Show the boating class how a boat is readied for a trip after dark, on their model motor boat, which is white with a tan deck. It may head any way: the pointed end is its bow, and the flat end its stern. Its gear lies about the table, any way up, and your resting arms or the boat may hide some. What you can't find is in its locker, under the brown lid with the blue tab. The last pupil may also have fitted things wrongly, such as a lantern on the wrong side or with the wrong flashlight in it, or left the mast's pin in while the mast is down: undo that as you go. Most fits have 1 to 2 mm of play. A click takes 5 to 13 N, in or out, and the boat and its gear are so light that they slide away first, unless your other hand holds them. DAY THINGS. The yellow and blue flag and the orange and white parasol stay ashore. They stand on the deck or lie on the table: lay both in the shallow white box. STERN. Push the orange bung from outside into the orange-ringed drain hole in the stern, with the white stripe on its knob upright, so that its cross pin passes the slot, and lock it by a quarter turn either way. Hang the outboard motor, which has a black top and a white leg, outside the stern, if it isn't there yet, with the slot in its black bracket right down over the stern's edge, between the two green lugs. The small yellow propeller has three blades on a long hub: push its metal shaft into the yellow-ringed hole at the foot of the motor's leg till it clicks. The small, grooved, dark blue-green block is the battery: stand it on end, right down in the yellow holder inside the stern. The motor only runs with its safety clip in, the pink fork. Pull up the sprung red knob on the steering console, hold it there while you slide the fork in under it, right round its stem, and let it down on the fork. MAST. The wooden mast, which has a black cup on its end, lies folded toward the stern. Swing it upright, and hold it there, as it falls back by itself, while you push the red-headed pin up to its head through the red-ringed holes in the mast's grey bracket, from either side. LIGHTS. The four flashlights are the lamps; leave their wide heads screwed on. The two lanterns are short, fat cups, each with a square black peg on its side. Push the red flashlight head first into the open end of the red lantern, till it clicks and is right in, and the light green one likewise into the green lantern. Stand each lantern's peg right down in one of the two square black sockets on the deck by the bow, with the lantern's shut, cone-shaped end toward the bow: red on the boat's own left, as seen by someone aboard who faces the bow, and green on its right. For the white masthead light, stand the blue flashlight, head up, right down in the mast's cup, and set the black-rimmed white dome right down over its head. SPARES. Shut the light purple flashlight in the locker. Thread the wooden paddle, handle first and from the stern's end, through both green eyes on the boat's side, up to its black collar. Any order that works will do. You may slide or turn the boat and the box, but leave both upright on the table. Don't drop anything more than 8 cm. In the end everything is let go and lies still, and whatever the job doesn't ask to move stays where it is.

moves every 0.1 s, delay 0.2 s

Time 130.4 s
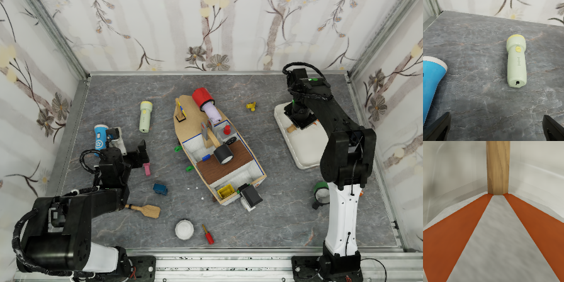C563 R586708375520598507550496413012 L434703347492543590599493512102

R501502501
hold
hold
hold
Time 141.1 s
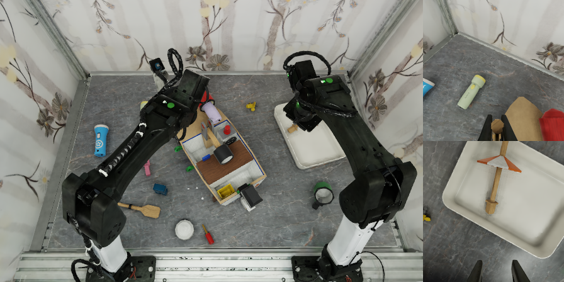C563 R573673358516596525571506430030 L468656368461553575588496548011

R470458488517474506500 L508468494502529482490
R469457489518474506500 L517469489502529481490
R468458489517474507500 L523466484503529481490
R468461488517474506500 L532464477503528480490
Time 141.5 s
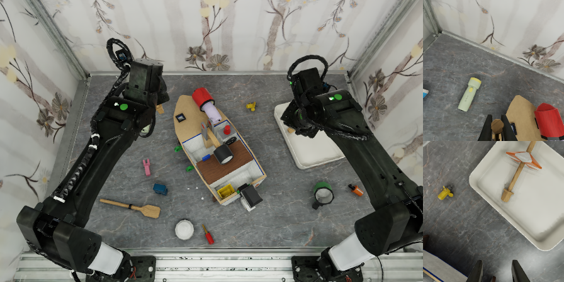C563 R564665352505592538585516449030 L461647365485558580593481531011

R468462489517474506500 L538464472502528481490
R469464490516475506500 L543466470502526482490
R470465493516477506500 L545467469502525483490
R474468495514480506500 L541468472502521485490
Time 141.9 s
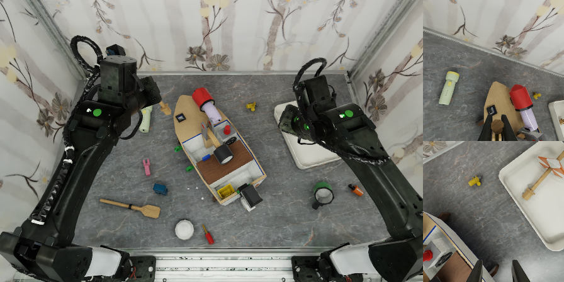C563 R555656346492587548593524473030 L467638358514558580593464510011

R474471495514481506500 L543468471503519486490
R475471495514481506500 L545467471503517486490
R474470494514481506500 L548464469504516486490
R470465493515479507500 L535468477504512488490
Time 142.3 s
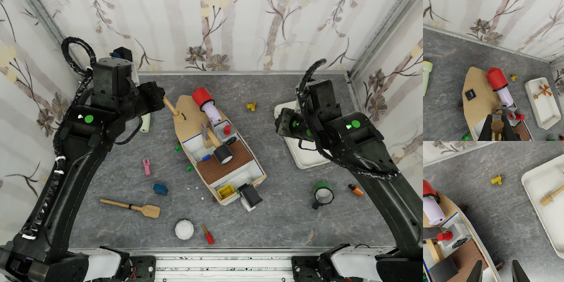C563 R548650343481582553596528492030 L477634349535557574588453495011

R467462493517476507500 L521473485504507491490
R464462492518474507500 L511477492504504494490
R463462491519473508500 L508479495504502495490
R461462492519473508500 L507479496505502496490
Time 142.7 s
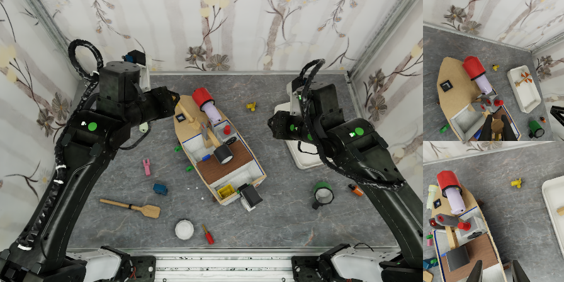C563 R541645341469577555595530511030 L486631343547555570583446486011

R461462493519473508500 L506479496505502496490
R460461494519472508500 L505479497505502496490
R460461494520472508500 L504482497505502497490
R459461495520472509500 L503488499503501498490
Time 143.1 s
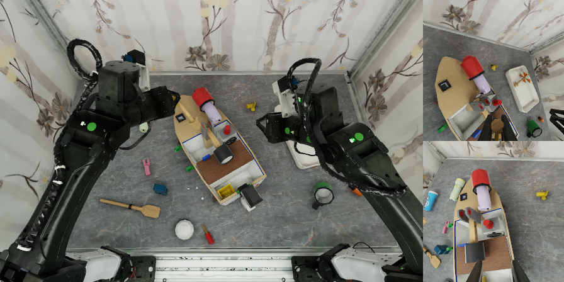C563 R531640337454570554588531536030 L486629343548554570582445486011

R457461496520472509500 L502496501
R457462498520471509500 L502500502
R456461499520471509500 L501502502
R456459499521471510500 L501503502
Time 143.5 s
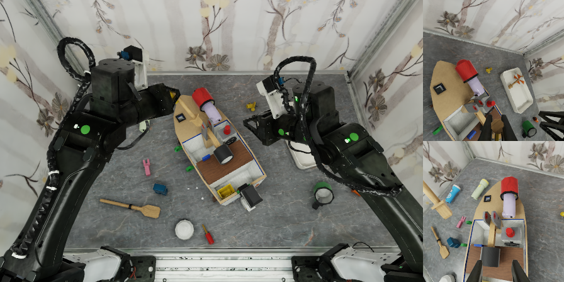C563 R521635335439562549576529558030 L487625341550550571581443483011

R456459499521471510500 L500503502
R458461499521472510500 L500503502
R462464499519475509500 L500503502
R467468498517478509500 L500503502
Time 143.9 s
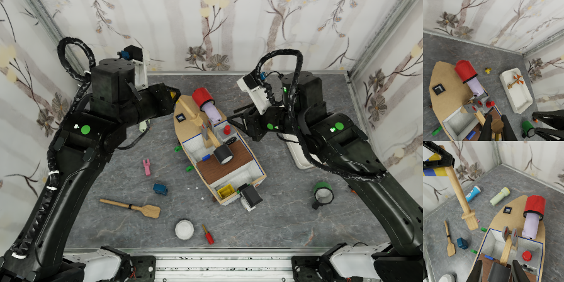C563 R510631335426555539558524578030 L487624342550549571581443483011

R472471497515483508500 L500503502
R477474497512486508500 L500503502
R480476498511489507500 L500503501
R483476499510491507500
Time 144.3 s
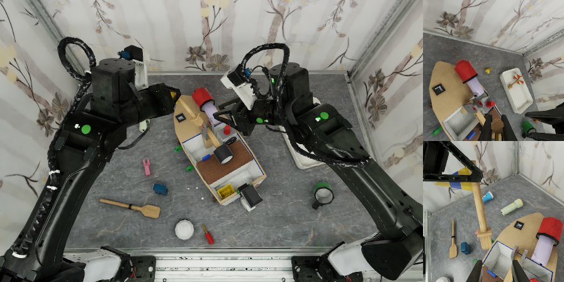C563 R501629335418549530543518588030 L487625342550550571581443483011

R484477499509492507500
R485477499509493507500
R485477500509493507500
R486477500508493507500
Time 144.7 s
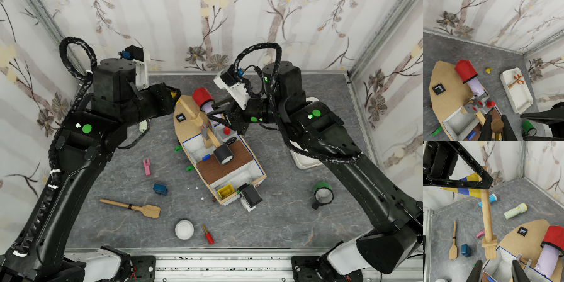C563 R498629335417548528540516590030 L487625342550550571581443483011

R489477499508494506500
R492477498507494506500
R493477497507495506500
R494478497507495506500
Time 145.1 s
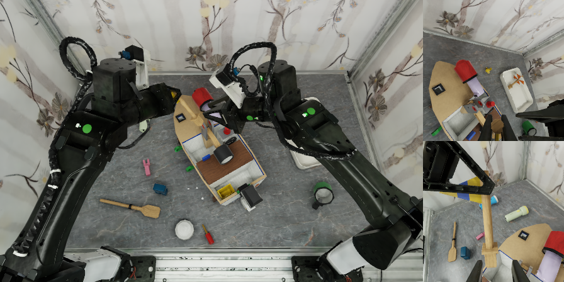C563 R496629336416547527538515591030 L488625342550550571581443483011

R494479497506495506500
R495481497506496505500
R496486498504497504500
R498493499502498502500
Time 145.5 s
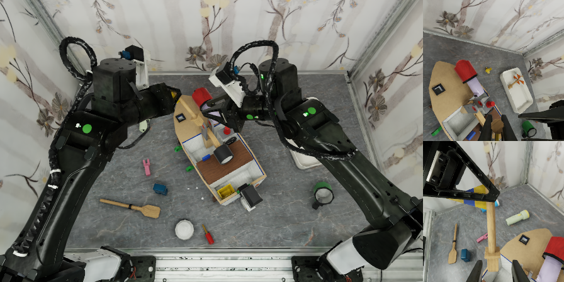C563 R495626336414544526535513593030 L488625342550550571581443483011

R499498499
R500500500
hold
hold
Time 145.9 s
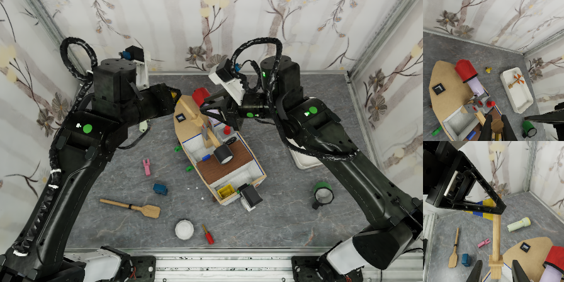C563 R494623335412540525532511594030 L488625342550550571581443483011

R501502501
hold
R501502501
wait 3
R491506503499500501500
R484509505498500502500
R479511507498500504500
R480510507498500504500
R484506507499501504500
R487505505499502503500
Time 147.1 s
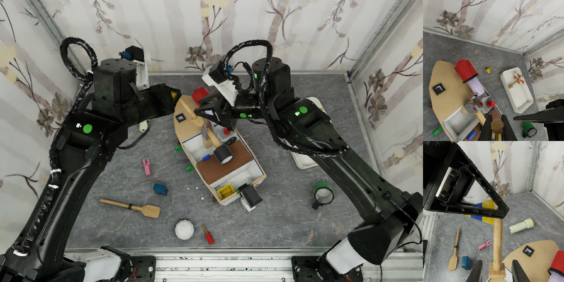C563 R490626336411540523530513594030 L488625342550550571581443483011

R489506504
R490506504
R491507505
R491508506
